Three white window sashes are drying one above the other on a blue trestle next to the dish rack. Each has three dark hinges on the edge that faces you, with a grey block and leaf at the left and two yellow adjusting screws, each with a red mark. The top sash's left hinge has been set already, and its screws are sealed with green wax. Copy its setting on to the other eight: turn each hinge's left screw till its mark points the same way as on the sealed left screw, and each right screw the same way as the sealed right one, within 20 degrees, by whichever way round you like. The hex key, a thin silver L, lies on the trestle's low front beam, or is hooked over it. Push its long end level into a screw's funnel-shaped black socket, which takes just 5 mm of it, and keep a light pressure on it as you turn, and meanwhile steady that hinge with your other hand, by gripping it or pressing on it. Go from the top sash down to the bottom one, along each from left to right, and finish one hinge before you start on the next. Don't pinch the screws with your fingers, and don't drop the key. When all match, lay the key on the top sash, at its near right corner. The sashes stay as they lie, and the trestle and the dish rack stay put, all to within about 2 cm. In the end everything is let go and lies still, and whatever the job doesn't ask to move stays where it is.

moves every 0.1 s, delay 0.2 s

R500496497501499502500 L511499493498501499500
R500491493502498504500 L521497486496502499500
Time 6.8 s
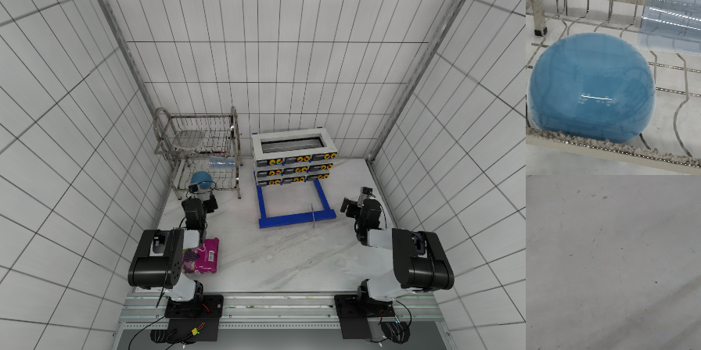C550 R605705379519544588597502477092 L431697382486531594598491518092

R500486489504497506493 L531496478494502498490
R500481488506496508493 L534495474493502498490
R499481488506495509500 L532500472491500498495
R497486490504495508500 L521507476490498499500
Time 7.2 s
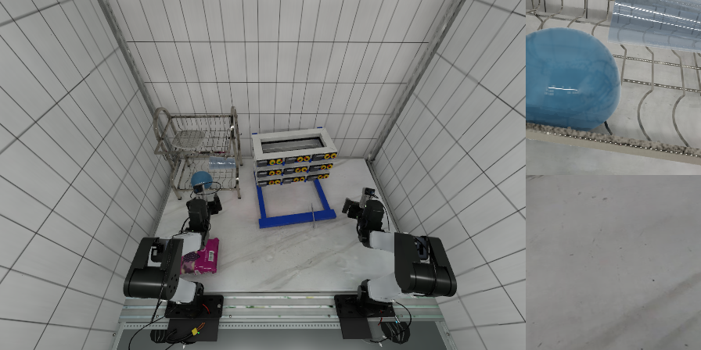C550 R606703378518543588597504478089 L437695380490532594599490514088

R496487489503495509495 L521511476489497499493
R495487488504495509495 L523511477488497499493
R496485486504495510500 L530506476488498499500
R496488489503495509500 L522501482491498499500
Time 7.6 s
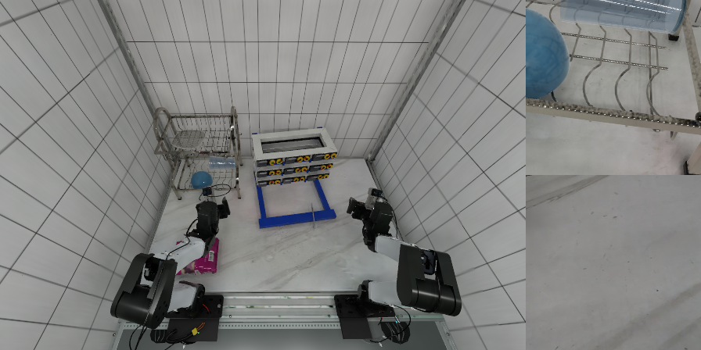C550 R607697374512539591598513482082 L450693372496538593599488510078

R495488490503495509495 L522497487493497499488
R494489489503494509495 L525498488493497499488
R495487487504494510500 L533497488492498499494
R495488489504495508500 L526497491493497500500
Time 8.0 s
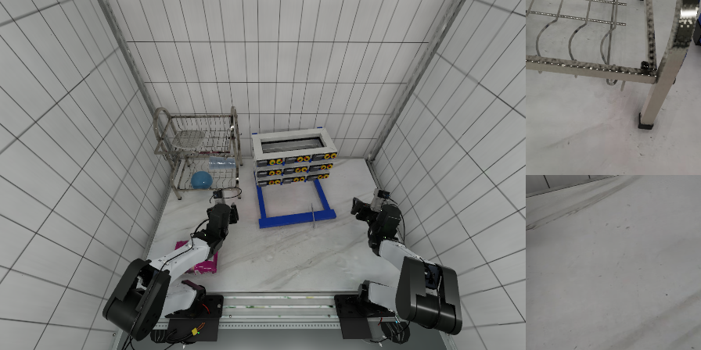C550 R607693371506536593597521486078 L462694367500546589599487507068

R494489490504494509495 L523501492492496501488
R492489490503494509495 L525504491491496501488
R494488488504494510500 L532503490491498501493
R493488490503495509500 L526501491493498500500
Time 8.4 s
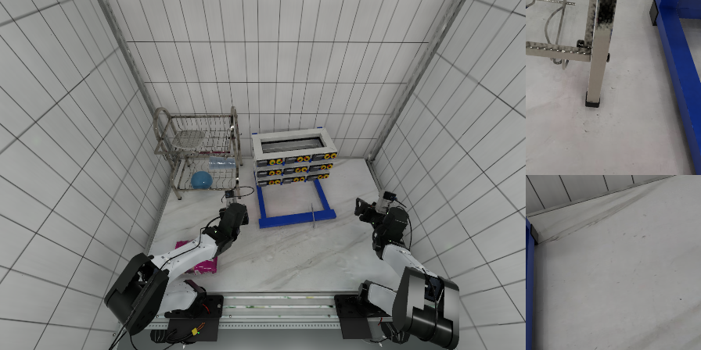C550 R607688368500532595595528490073 L474693364503551586599485505057

R493490491503494509492 L524501492493497500488
R492491491503494509492 L527502491493497501489
R492489490504494510500 L535501491492499501494
R492490492504495508500 L527500492493498501500
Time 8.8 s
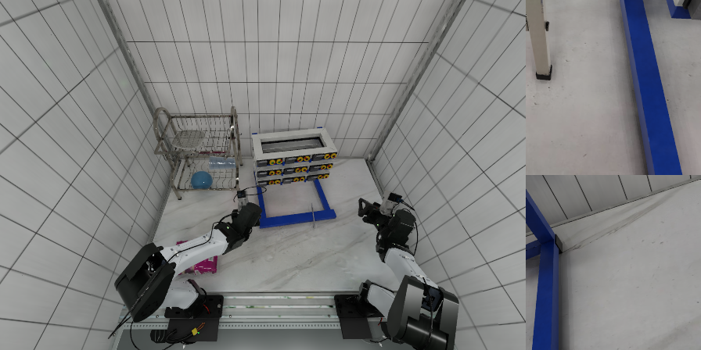C550 R607685365495528596593535495066 L486693361507557582598483504045

R492489492504494509492 L524500492493498501488
R492489492504494509492 L526501491493498502488
R493488491505494509500 L534502490492499502494
R492488493505495508500 L527502492493499502500
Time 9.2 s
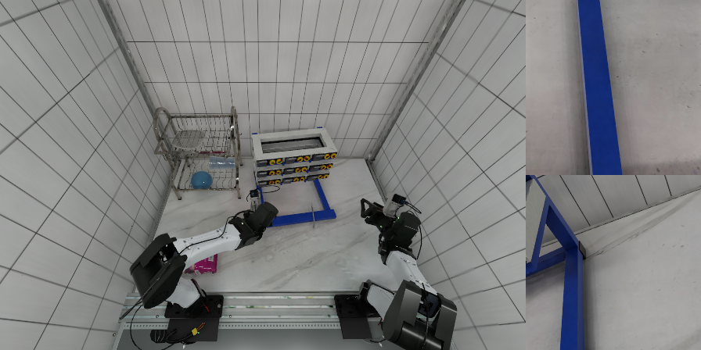C550 R606682363489524597590543500059 L499693359511562578598481502034

R492487493505495508493 L525503492493499502493
R492484493506494508493 L527504492493499502493
R493482492508494508500 L536504492492501501500
R494484494507495506500 L529505492493501502500
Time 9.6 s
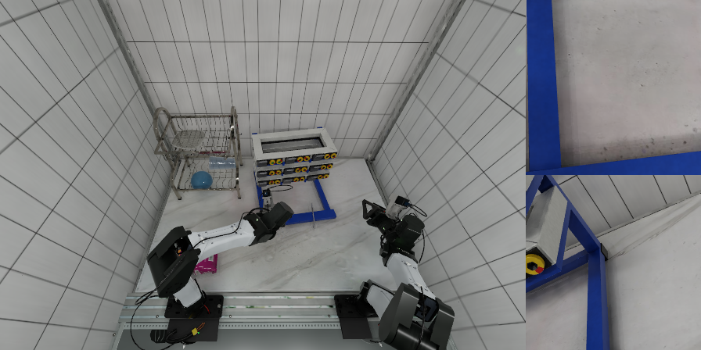C550 R605680361484520597586550504052 L510692357513567573598479501026

R493484494507495506492 L528506493492501502500
R493481493507495506492 L530507493491501502500
R493480492508495507500 L538508494490502501500
R494483493507495506500 L531509492491502501500
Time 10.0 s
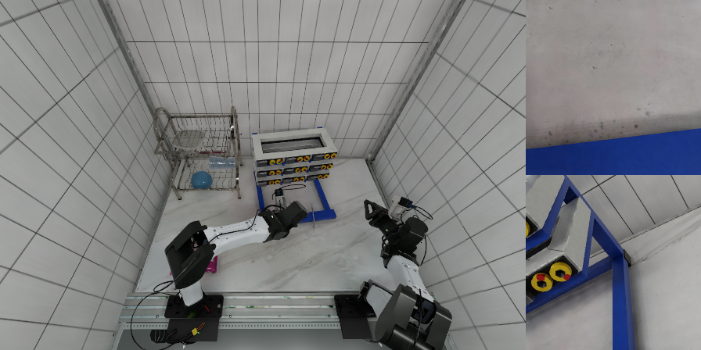C550 R604677359479515597582557509044 L523692356516570569597477500024

R493484493507495506492 L529510492491502502500
R494484493507495506492 L527510492491502503500
R494484493507495506500 L530508494491502502500
R495484493507495505500 L525509492492502503500
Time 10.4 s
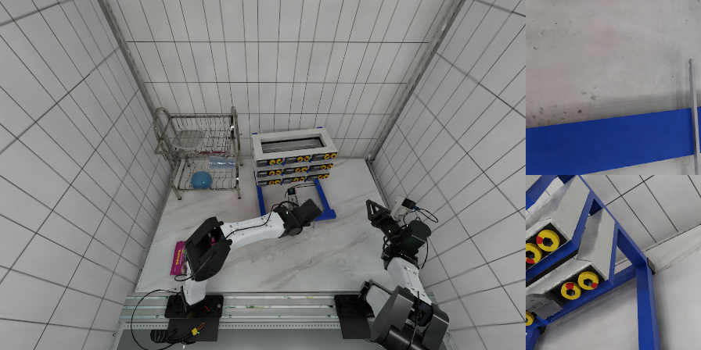C550 R603673357475509597577562514037 L535693356520574564597475499024

R495485494506496504500 L517510492492502503500
R495487495505497503500 L512510492493502504500
R495489496504497502500 L509509493494501504500
R496490496504498501500 L508508494495501504500
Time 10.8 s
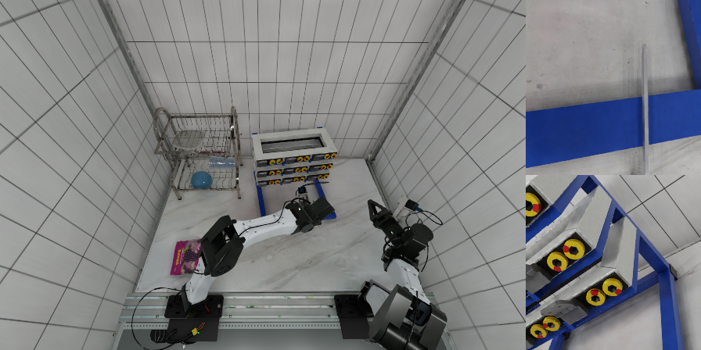C550 R602671356472503596573566519035 L545694356523577559596473498024

R497492496504498501500 L506508494496501504500
R498492496504498501500 L505508494496501504500
R498493496504499501500 L505508495496501504500
R498493497503499500500 L506507495496501503500
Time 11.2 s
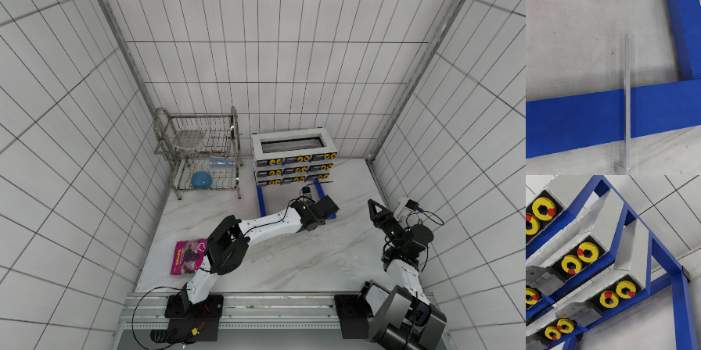C550 R601669355470501595570568522035 L549695355524579556596472498024

R498495497 L504507495497501503500
R499495498 L500507495497500504500
R499495498 L498507495498500504500
R499495498 L498507496498500504500
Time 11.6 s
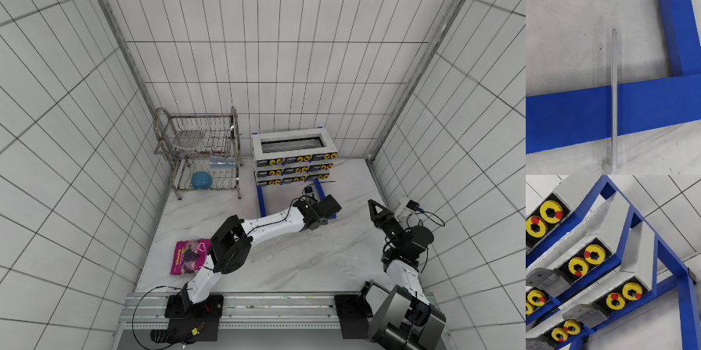C550 R601668355470499595570568523035 L551695355525580555596472498024

R500495498 L498507496498500504500
R500496498 L498507496498500504500
R500497499 L498506496498500503500
L498504497
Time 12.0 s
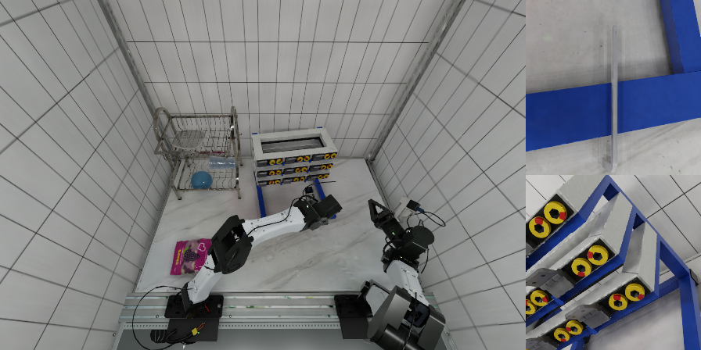C550 R601668355469499595570568523035 L551695355524581554596473498024

L498501499
hold
hold
hold
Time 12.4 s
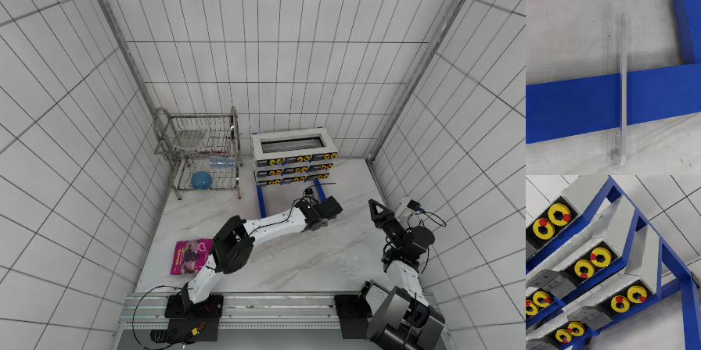C550 R601667355469498595570567524035 L551697354522582553597475498024

hold
L504507511503499500500
L507514521506499500500
L509521529509498500500
L509524534511498500500
L508521540512498499500
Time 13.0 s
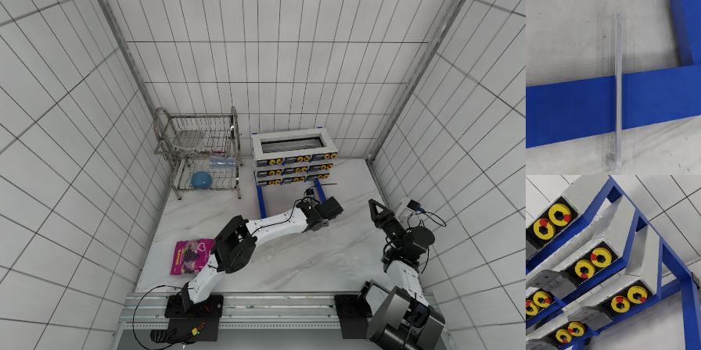C550 R601667355469498595570567524035 L552698354522582553597475498024

L507518542513497499500
L507517542514497499500
L508513538514498499500
L507506531512498498500
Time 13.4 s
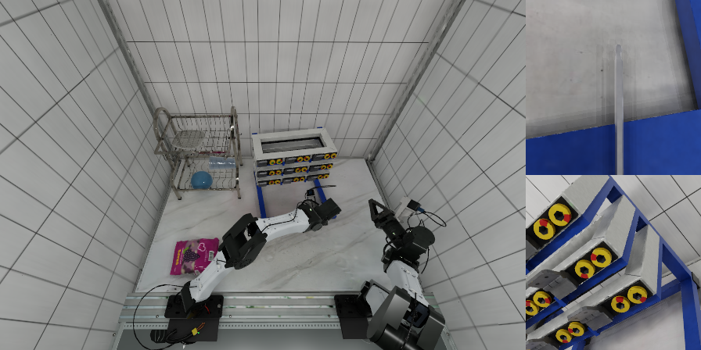C550 R601667355469498595570567524035 L555710364521578559597476498024

L506502527510499498500
L505501525508499498500
L503502523506499499500
L500503519505498500500
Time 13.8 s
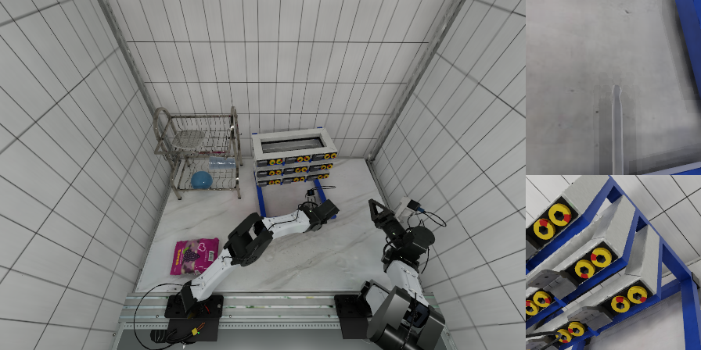C550 R601667355469498595570567524035 L557715369521574564597476496024

L498505516504498501500
L497507514503499501500
L497509514503499501500
L497510513
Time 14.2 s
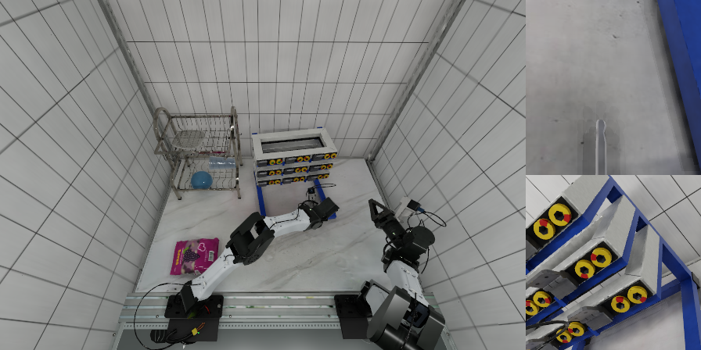C550 R601667355469498595570567524035 L559716373522572566596474496024

L498510511
L498510510
L497510507
L496509506
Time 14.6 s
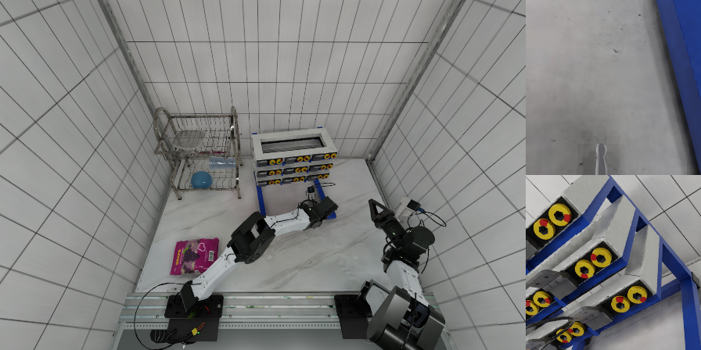C550 R601667355469498595570567524035 L560717376522570568596473496024

L496509505
L496509504
L496509504
L496509504
L496508503
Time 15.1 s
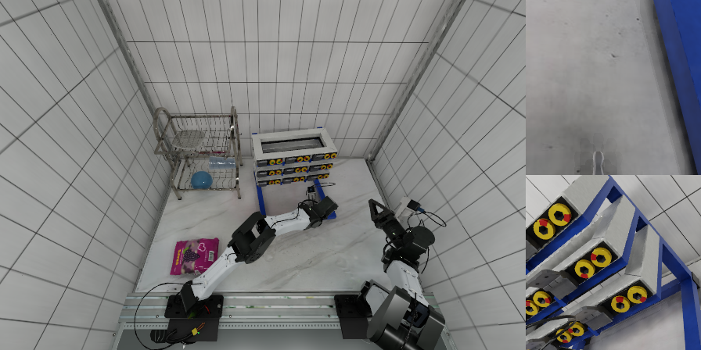C550 R601667355469498595570567524035 L560717377523570568596473496024

L496507502
L496507500
L497506498
L498506498
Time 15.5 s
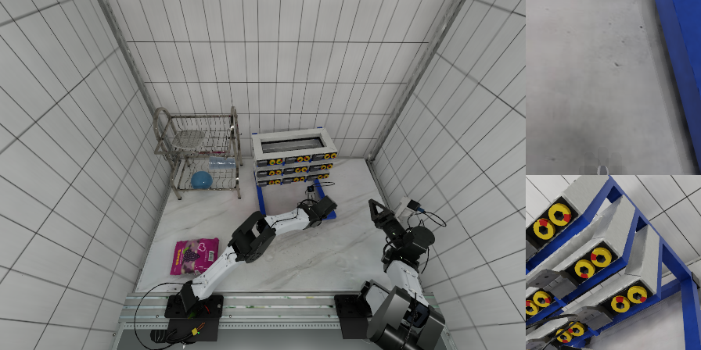C550 R601667355469498595570567524035 L559718378522569569596473496024

L497506498
L498505498
L498505498
L498505498
L498505498
L498505498
L498505498
L498505498
L498504498
L499504498
L498504498
L499504498
L499504498
L499504498
L499503498
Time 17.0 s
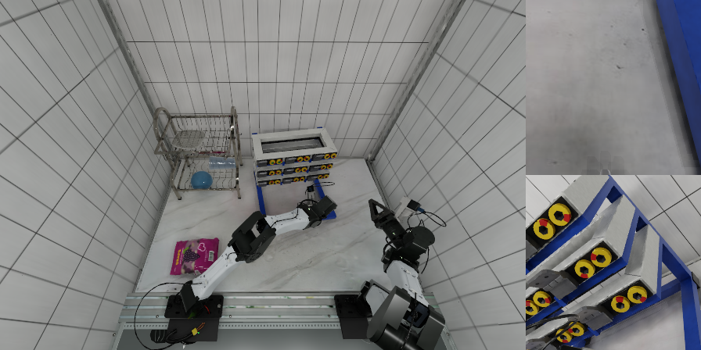C550 R601667354469498595570567524035 L559718379522569569596473496024

L499503498499500501475
L499504498499500501475
L501501498499501500492
L502500499
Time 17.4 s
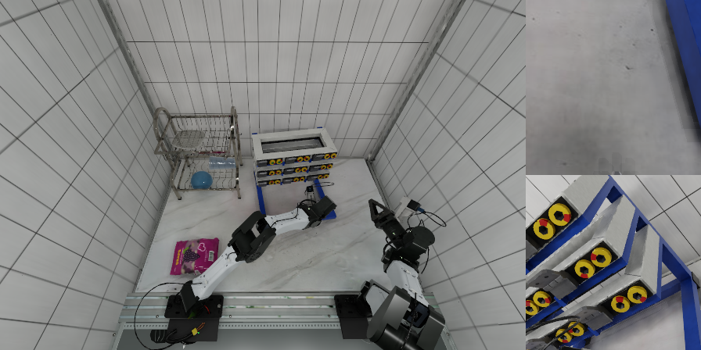C550 R601667354469498595570567524035 L558718379520569570597475497006

L502501499
L502501498
L502500498
L502500498
L502501499
L502500499
L502500498
L502500498
L502500499
L502500499
R495500499499499503500 L502491495499500499496
R489500498498498505500 L503481491500500498496
R482500497496496508500 L502467487500499496496
R476500497494495510500 L502454483501498494496
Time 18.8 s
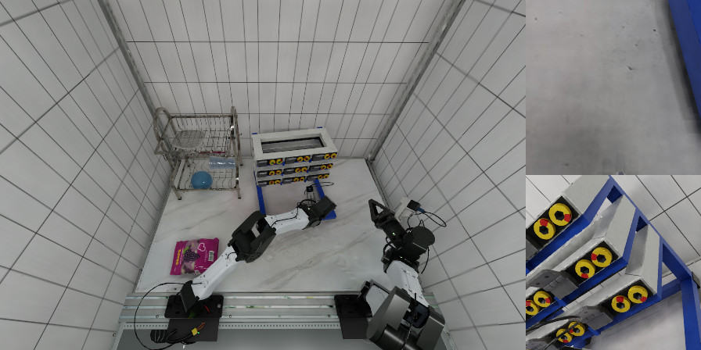C550 R601667354469498595570567524035 L558718379520569570597475497004

R480502499493496510500 L503448481501498494496
R479503499491496513500 L499441482505496487496
R477504499489497514500 L495435487509493480496
R473502498488496516500 L489430492512490474496
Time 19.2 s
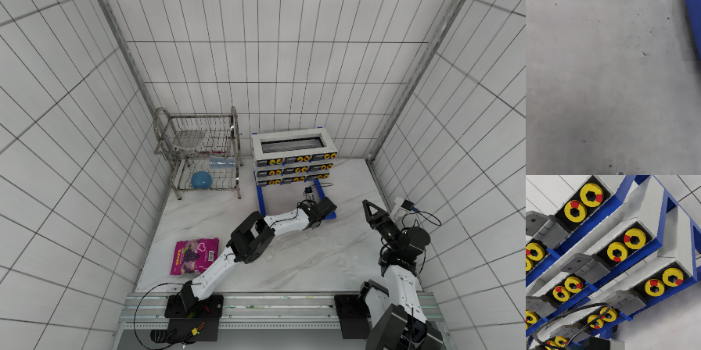C550 R593665353463498593564572527035 L556717376518571568597476500004

R472500498489496516500 L492426499514488469496
R485500501491499512500 L503426508515490471496
R495499503494501508500 L512426514515492475496
R503497504496503504500 L518427516515494478496
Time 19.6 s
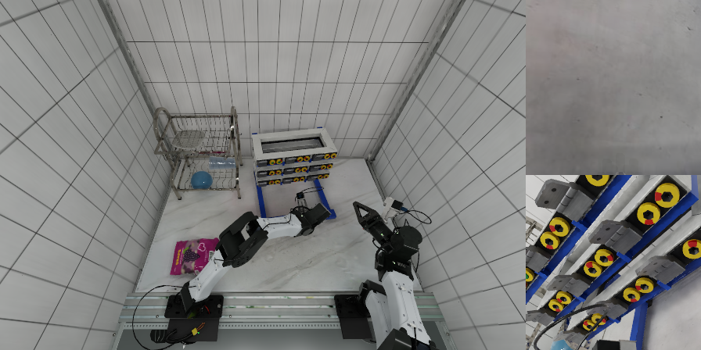C550 R583666351456501590552582525035 L547716368518570569595469507004

R502494503499502502500 L516429515514495481496
R501492503 L515431514514496483496
R490489501499499504500 L506424512516493477496
R489489500499498504500 L506428511515493478496
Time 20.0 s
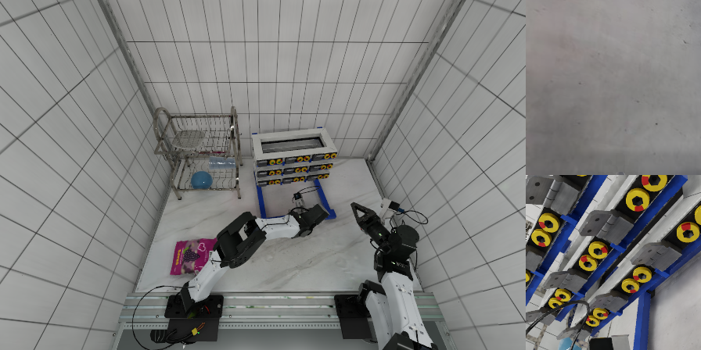C550 R582668351457504590548585520035 L547715369519568571593464510004

R482491498497497507500 L497433507515491476496
R479494498495497510500 L491443505514490475496
R473495497493495512500 L483451500513488474496
R472495497492496513500 L482448501513487472496
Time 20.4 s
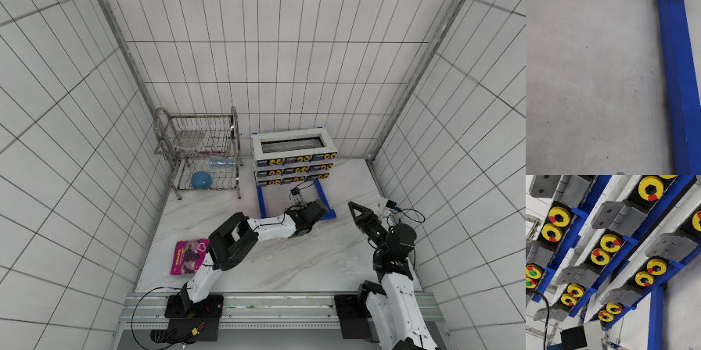C550 R578667351454504588543588519035 L546702371524557579585449511004

R474494498491497514500 L484440503515486469496
R474494497491497514500 L484437503516486467496
R475494497491498514500 L483438502516486467496
R476493497491498514500 L481440501515486468496
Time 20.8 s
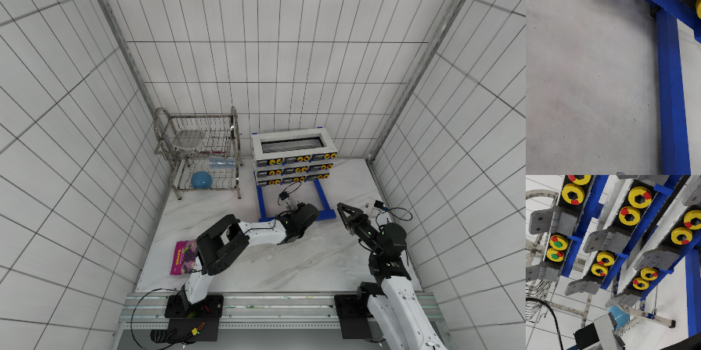C550 R567666348445505584530594515035 L538696369522546586574434516004

R475492496491498514500 L480441500515486468496
R476491496492498515500 L479442500515487468496
R475492495492498515500 L478443499515487468496
R475492496492498515500 L477444498515487468496
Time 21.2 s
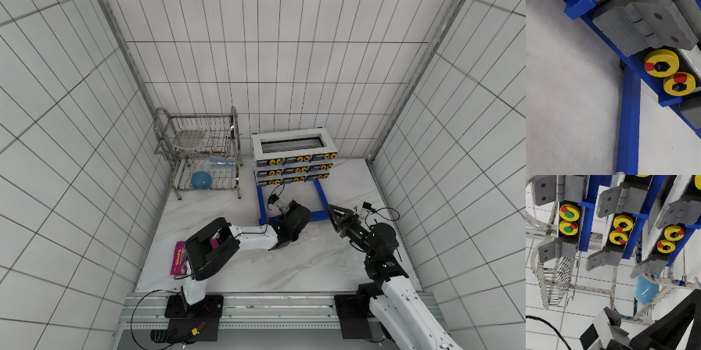C550 R557666346439505579517598506035 L531688369519532593555418517004

R476490497493499514500 L478446498514487470496
R485489500496500511500 L483452498512490475496
R488486501498501511500 L485456498511492477496
R490484501500501510500 L486461498509493479496
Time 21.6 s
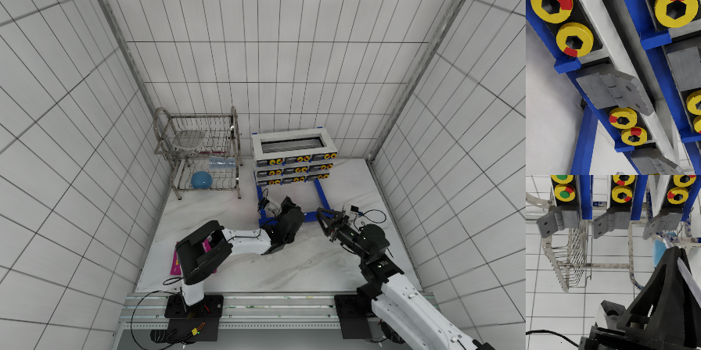C550 R547667343433507574505600495035 L525679368513519597534407514004

R487484499501499509500 L487463497509494481496
R489485500501500508500 L489465497508495483496
R492485501502500508500 L490467497508496484496
R492485500502500507500 L491469497507496486496
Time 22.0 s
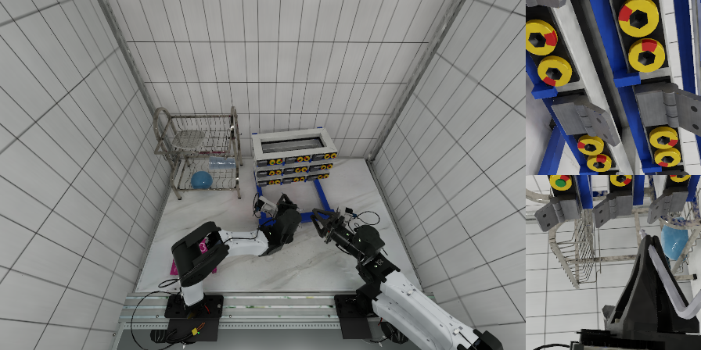C550 R543667342432506573498599490035 L521675368508513599523403511004

R493485500502500507500 L492470497507497486496
R492486499502499507500 L492470497507497486496
R492486500502499506500 L492471496506498487496
R495487501502500505500 L495473497506499489496
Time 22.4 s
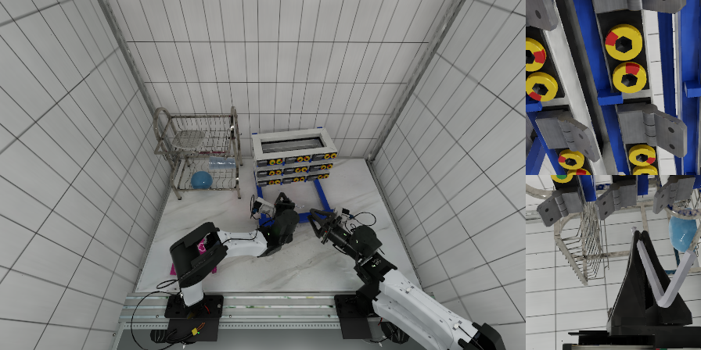C550 R540666341431505572493599487035 L518672368503508600514401508004

R497487501503500504500 L497475497505500490496
R499486501504501503500 L498478497504500492496
R499486501504500503500 L499479497504501493496
R499487501504500503500 L499480497504501493496
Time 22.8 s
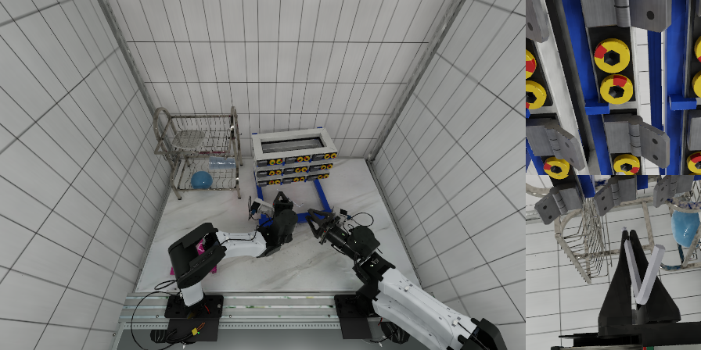C550 R539667341431504572491598485035 L517670367501506600509401506004

R499487501504500503500 L499480498504501493496
R499488501504500502500 L500482498503501494496
R499491500503500501500 L501488499502501496496
R499495500 L502495500
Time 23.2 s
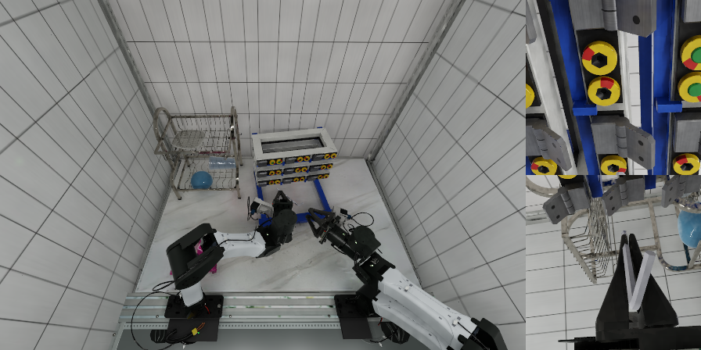C550 R539665341431503572490599486035 L516668367501505600507400505004

L502499500
L502499500
L502500500
hold
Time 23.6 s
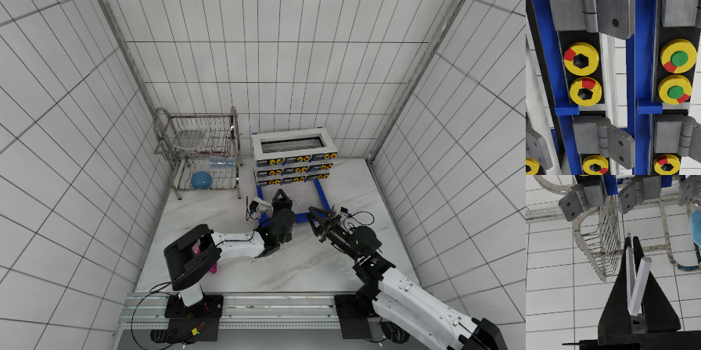C550 R539663341431500572488599489035 L516665367501503600503400503004

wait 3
R496503506498500501486
R491505512497500503486
R483504521497500503492
R480499523499500504500
R485489518502500505500
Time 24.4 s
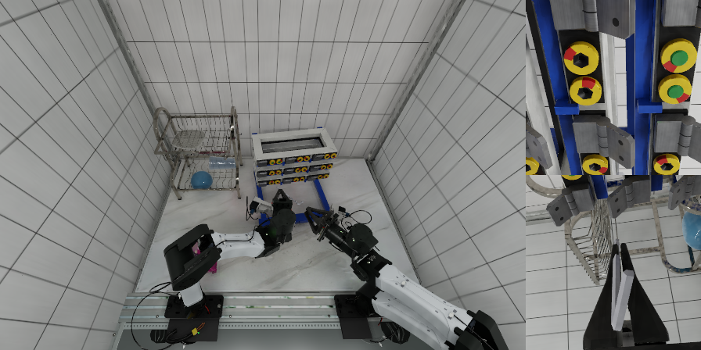C550 R538664343431502572489599487021 L516665367501503600503400503004

R488485515504501506500
R489483513504501506500
R487485514504501505500
R492485511504501505500 L500503500
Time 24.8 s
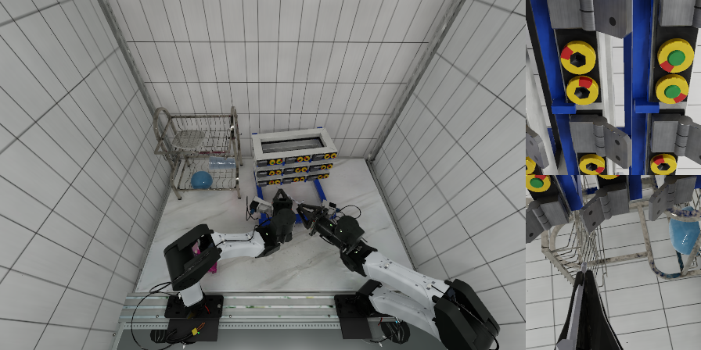C550 R531669350430506572491598483020 L516664367501503600502400503004

R494483509504501505500 L500503500
R495482508504501505500 L500503500
R494481509504501505500 L500503500
R494481509505501506500 L501504500
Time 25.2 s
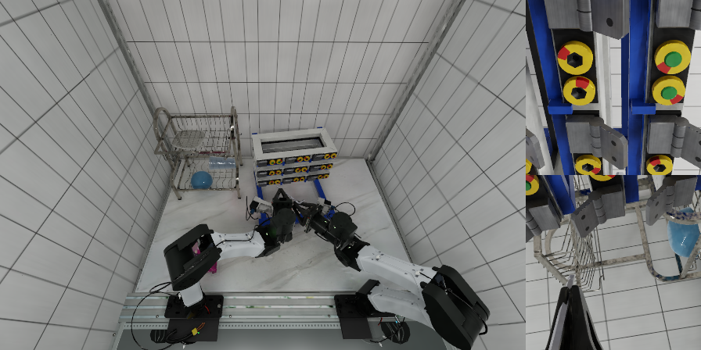C550 R528670353430507571492598482020 L516663367501502600501400502004

R496480508505501506500 L501504500
R496478508505501506500 L501504500
R495477508506501506500 L501504500
R496476507506501506500 L501504500
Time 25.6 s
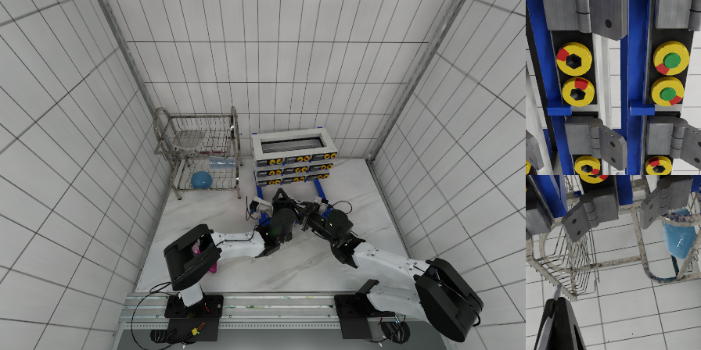C550 R526671355430509571492598481020 L516663367501502600501400502004

R498476506506502507500 L501504499
R500474504507502507500 L501503499
R500474504507501507500 L501503499
R500474504507501507500 L501503499
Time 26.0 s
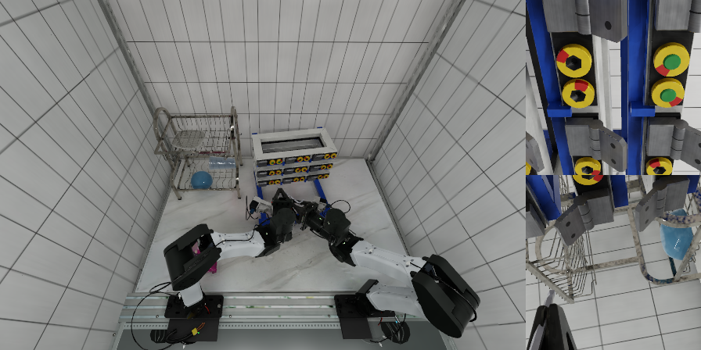C550 R525671356430510571493598480020 L516663367501502600501400502004

R500474504507501507500 L501503499
R500475504507501507500 L501503499
R500476503506501506500 L501503500
R501479503506501505500 L501505500
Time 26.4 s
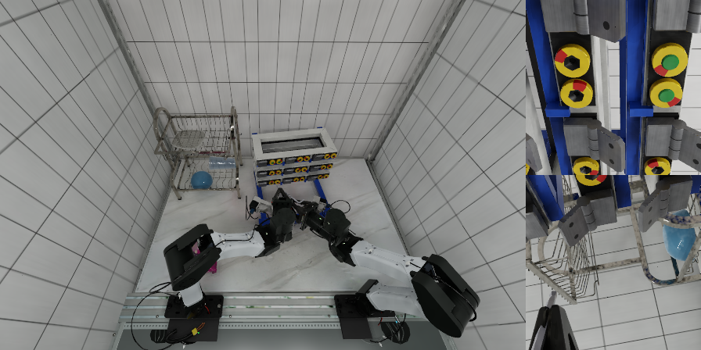C550 R524671356430509571492598480020 L516663367501502600501400502004

R501483502505501504500 L502508500499501503496
R501487502504501503500 L502511499498501504496
R501490501503501502500 L503513499497501506497
R501493501 L503515499497501507497
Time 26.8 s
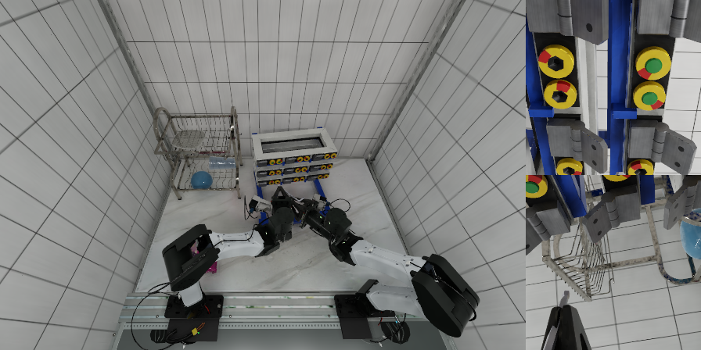C550 R524668356430504571489598483020 L515661367501500600497400500004

R501495501 L503516499497501507497
R501496500 L502517499497501508497
R501498500 L502517499496501508497
R501498500 L503518499496501508497
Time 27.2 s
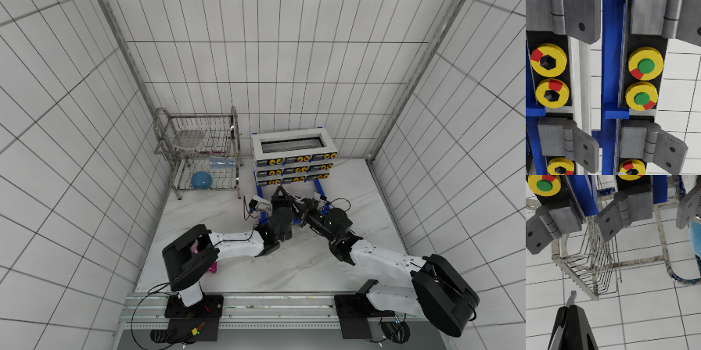C550 R524666357430502572487598485020 L515659367501499600495400499004

L503518499496501509497
L503518499496501509497
R504500497 L502518499496501509497
R507501494 L503519499496501509497
R512502488 L502519499496501509497
R517506481 L502521500495500510497
R520511476 L500525501495499511497
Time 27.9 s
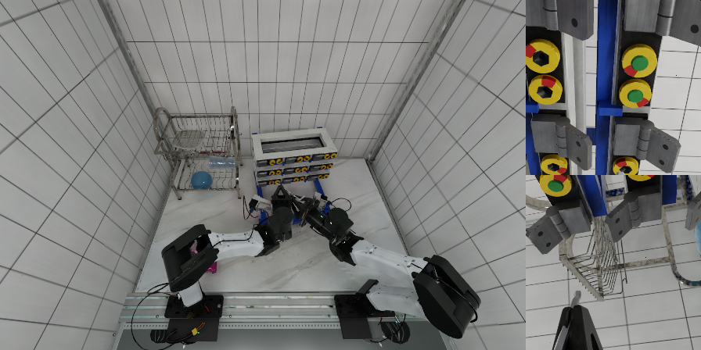C550 R524664357431501572486598486020 L516658367501498600494400498004

R520515477497499497500 L497527502494497512497
R517518481496498497500 L496527502495497512497
R511520487496498496500 L496526502495497511497
R509520488496498496500 L495526503495497511497
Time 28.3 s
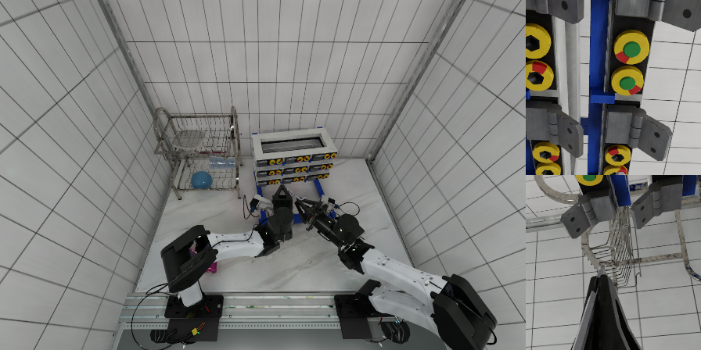C550 R530661351432496573484598489019 L517657366505497600492400498004

R508519489496498497500 L494525503495496510497
R509517488496498497500 L494523503495496510497
R509516488497498497500 L494522503496496509497
R507515489497498497500 L494522503496496509497
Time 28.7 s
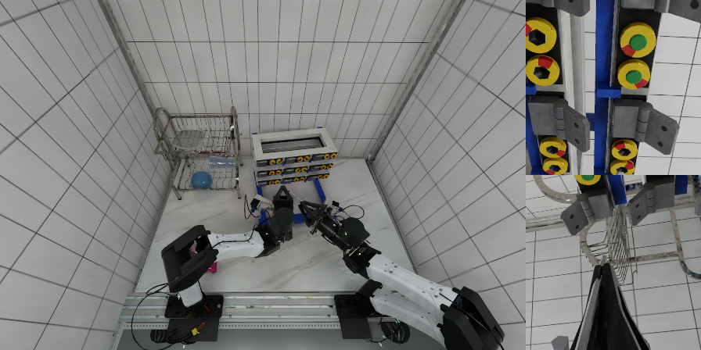C550 R533661348432498573484598488019 L518658366506498600494400498004

R506522490495497496523 L495516503497497505497
R501546493487497491523 L496489502503498493496
R498558497483496488512 L497471502506498487496
R495563498482496487500 L497470502507498486496
